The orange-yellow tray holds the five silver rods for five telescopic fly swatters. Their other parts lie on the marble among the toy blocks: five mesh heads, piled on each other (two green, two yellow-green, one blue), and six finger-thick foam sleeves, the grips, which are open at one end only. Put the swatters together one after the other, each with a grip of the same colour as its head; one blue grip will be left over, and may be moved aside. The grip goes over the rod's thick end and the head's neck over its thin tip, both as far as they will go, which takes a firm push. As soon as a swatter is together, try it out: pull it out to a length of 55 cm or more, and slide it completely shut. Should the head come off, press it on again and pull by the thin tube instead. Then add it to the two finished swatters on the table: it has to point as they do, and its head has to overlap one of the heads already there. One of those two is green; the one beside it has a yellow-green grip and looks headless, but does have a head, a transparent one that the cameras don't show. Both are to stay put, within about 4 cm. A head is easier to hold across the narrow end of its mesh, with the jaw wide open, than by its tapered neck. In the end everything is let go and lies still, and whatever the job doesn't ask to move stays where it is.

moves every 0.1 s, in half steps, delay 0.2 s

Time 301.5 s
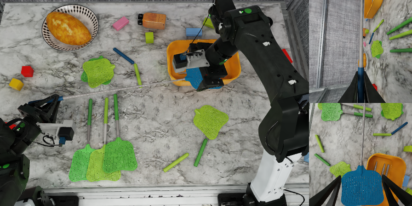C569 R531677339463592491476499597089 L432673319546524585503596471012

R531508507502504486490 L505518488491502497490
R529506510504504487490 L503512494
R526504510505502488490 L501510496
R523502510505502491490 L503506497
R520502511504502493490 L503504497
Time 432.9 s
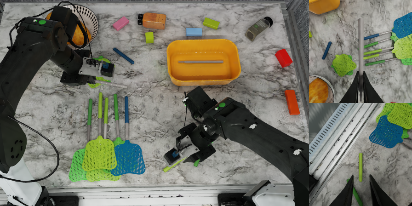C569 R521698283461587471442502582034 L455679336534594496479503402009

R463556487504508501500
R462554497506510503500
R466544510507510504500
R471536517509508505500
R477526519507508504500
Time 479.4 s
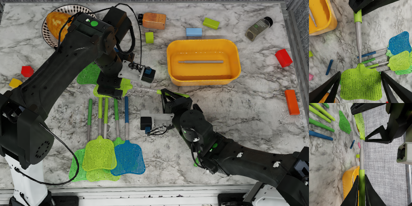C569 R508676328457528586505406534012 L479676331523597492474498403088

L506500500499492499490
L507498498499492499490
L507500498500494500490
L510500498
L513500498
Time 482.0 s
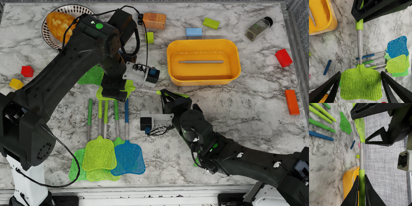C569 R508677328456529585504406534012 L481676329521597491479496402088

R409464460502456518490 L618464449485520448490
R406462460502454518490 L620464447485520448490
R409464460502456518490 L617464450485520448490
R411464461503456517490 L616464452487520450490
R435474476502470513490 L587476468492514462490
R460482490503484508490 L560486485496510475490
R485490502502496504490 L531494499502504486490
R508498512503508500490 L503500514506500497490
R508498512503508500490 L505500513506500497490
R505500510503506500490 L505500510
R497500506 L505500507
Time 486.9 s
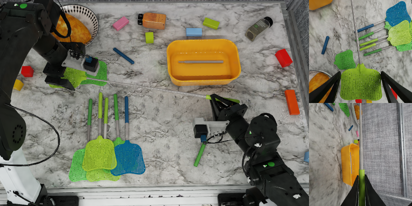C569 R543674323456527586503405531012 L444677337529595489473497404088

R507520493493506505490 L476498508503490514490
R507520493493504505490 L475500507503492514490
R507520493493504505490 L475500507503494514490
R505520491493504505490 L476500505505496513490
R507516493494504503490 L478502507503496511490
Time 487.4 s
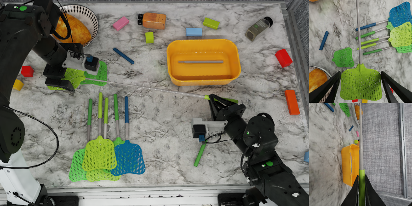C569 R542674323457526586504405531012 L443676338529595491478497403088

R505512494 L478504507503498511490
R506508497 L482504508502498510490
R504506498 L482504508503498508490
R503504500 L482504508502498507490
R503504500 L485504508
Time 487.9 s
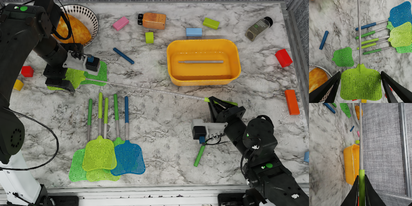C569 R543676322457527586506406533012 L443676337527596491478497402088

R503504500 L489502506
L492502506
L492502506
L495500506
L496500504
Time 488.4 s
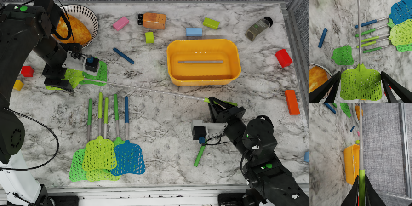C569 R543676322457527586506406533012 L442676338524597491478497402088

L499500504
L502500504
hold
hold
hold
hold
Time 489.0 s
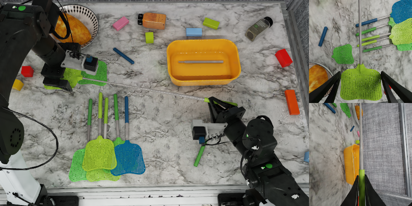C569 R543676322457527586506406533012 L441676338524597492479497402088

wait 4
R486502501 L518502498
R472502504499496499490 L537502493500502497490
R456500506 L559500486498502496490
R444494511501494501490 L581498480497504489490
R427484511503492503490 L613496466492506482490
R416478512506488503490 L638494454489508476490
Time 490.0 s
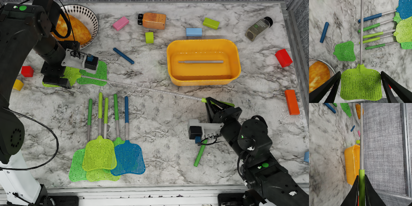C569 R539677322459529587507406534012 L441676340518598496481500402088

R410476512506486503490 L644492448488506475490
R408478511504486501490 L642492447488504475490
R407480509504486501490 L638492448488504475490
R406480511504486501490 L638492448488504475490
R407482509503488503490 L637492450488504475490
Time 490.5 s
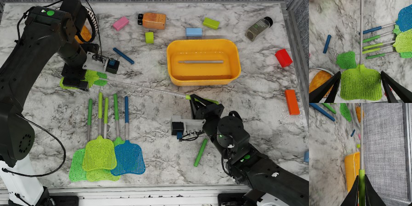C569 R527677325459529587507406534012 L456677338517598496479500402088

R407484509503488503490 L635492451488504475490
R413484509503488503490 L630490454489504476490
R418482509503488503490 L626488456489504476490
R424480506503488506490 L616486457489504476490
R428482504503488506490 L609486459489504476490
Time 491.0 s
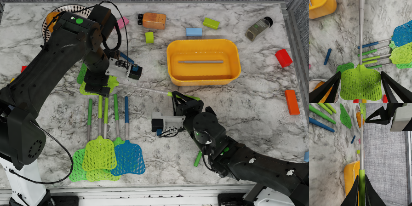C569 R514678327459529586505406534012 L471677334517598495480499402088

R433482498502486507490 L596486458488506475490
R439480492502482507490 L589484457486508471490
R424470476502468513490 L605474442481514458490
R402462461501454517490 L629466429477520449490
R405462464501456517490 L623466432478520450490
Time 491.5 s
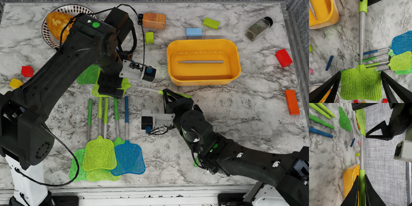C569 R510677328459529587505406534012 L478677332519598495480499402088

R412466468501458514490 L607468441481516455490
R450478486502476510490 L558484470489508474490
R477488501502492504490 L526494489495502487490
R489492506501498501490 L514498494498500493490
R499494510501504501490 L503500500499498499490
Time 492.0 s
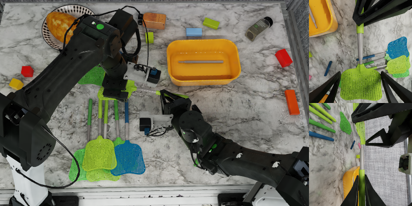C569 R508677328457529586505406534012 L482676330523597492479497402088

R497494509 L506500497
R495496509 L507500495
R493496507 L507502493
R493496507 L507502493
R492496506 L507502493
R492496506 L507502493
R493496505 L507502493
R493496505 L505500491
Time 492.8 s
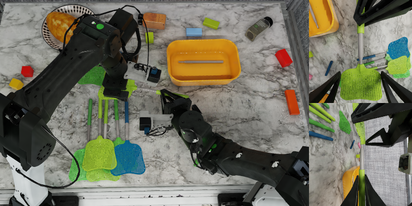C569 R508677328458528586505406534012 L482676330523597493479498402088

R494494503 L507500493
R494494503 L507500493
R496494502 L508498491
R496494499 L508498491
R496494499 L507500493
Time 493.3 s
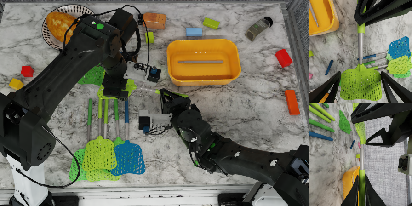C569 R507677329458529586505406534012 L481676331523597493480498402088

R497496500 L505498494
R497496500 L505500494
R497494500 L505500494
R497494500 L505500494
R497496500 L505500494
R497496500 L505500494
R497496500 L505500494
R499496501 L504500496
R499496501 L504500496
R499496501 L504500496
R499496501 L504500496
R499496501 L507500495499502499514
R499496501 L508498494499502499505
R499496501 L518498492
L520502496
R507512495 L519504504505498507500
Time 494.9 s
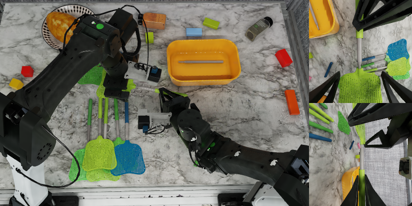C569 R506675329457526586507406532012 L485676329527596490478496403091

R507516495497500494490 L517504511507496510500
R505516494497500494490 L512502517509494511500
R505516494497500494490 L505498521510494510500
R507516495497500494490 L494498524510494510500
R507516495497500494490 L487498526510494510500
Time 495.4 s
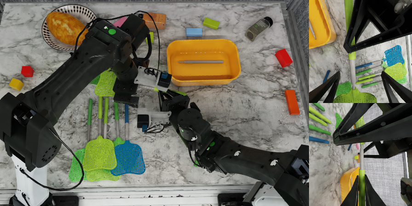C569 R506674329457526586508406532012 L491676326528595488477494403091

R507514495 L484500526510496510500
R503508497 L484500526510496510500
R501504499 L484500526510496510500
L484500526512496511500
L484502523509496511500
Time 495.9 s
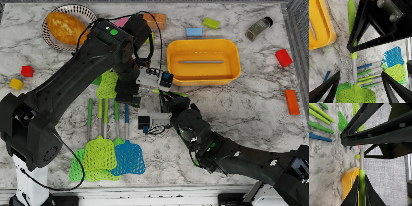C569 R507676329457528586506406534012 L491676326528595488477495403091

L484502518509496511500
L486504512506498508500
L489502506503498506500
L494502503
hold
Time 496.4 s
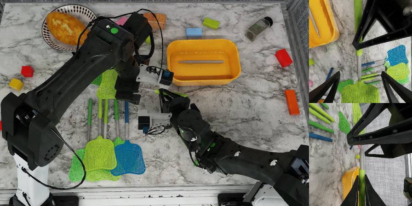C569 R507676329457528586505406533012 L490676328525597492478498402091

hold
hold
hold
L508502497499500499460
L517504497499500499460
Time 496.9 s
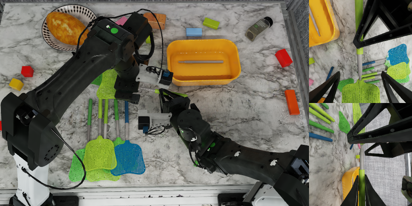C569 R507676329457528586505406533012 L490676329524597493479498402091

L523506496500500500460
L525506499500500500460
L524502498501502499460
L520500499501502499475
L513498498501502499492
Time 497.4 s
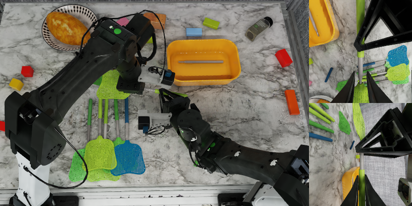C569 R507676329457528586505406534012 L492677329523597492480497402009

L513498498501502499492
L513498498501502499492
L513498498
L513498498
L511498497
L508500494
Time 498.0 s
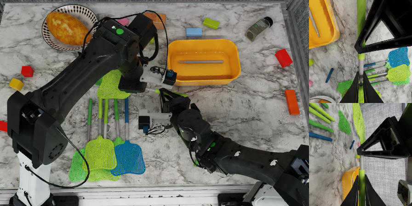C569 R507676329458528586505406533012 L492677329523597493480498402008

L508500494
L507500493
L507500493
L505500494
L505500494
L505500494
L505500494
L505500494
L505500494
L504500496
L504500496
L504500496
L504500496
L504500496
L504500496
L504500496
R500498500500500500518 L504500496
R500498500500500500518 L504500496
R499498501500500500515 L503500497
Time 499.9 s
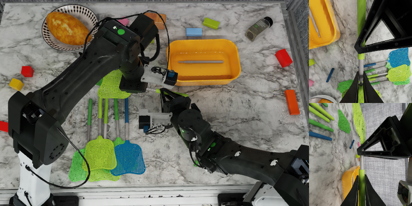C569 R508676329458528586505406533015 L493677329523597493480498402008

L479502516502496504492
L464504530506492508492
L466504531506492508492
R507496490 L477502522507496507492
R513492477 L488502510506498505492
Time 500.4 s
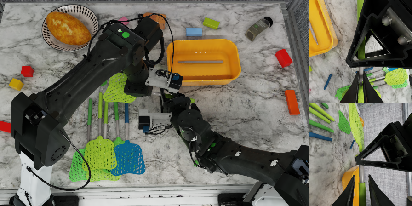C569 R507676329457528586505406533029 L495677327526596490478496403008

R538486453492500500500 L496502504
R567496434483502498500
R605498442456502500500 L484504494500488503492
R631518455431498498500 L470506486500476503492
R643558499408496491500 L437508468501442501492
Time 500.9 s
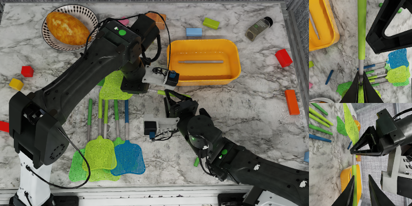C569 R513665321453525585510406533030 L494678328524597492480497402008

R627572525396490491500 L409498462506414500492
R590600553395480493500 L393484466513388495492
R565616566398472495500 L392480479518374495492
R552604576408470499500 L392494481515368495492
R550576584419472504500 L389506479513364498492
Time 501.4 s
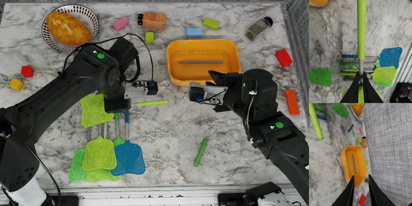C569 R543669339462563568512431571030 L473684316518598499528494404008

R551560589431476504500 L386512473510362498492
R551570583429478503500 L381512469510360498492
R537604554434482501500 L390516474511370497492
R522630532438486502500 L399522477510380498492
R508628494448490503500 L433538490510408498492
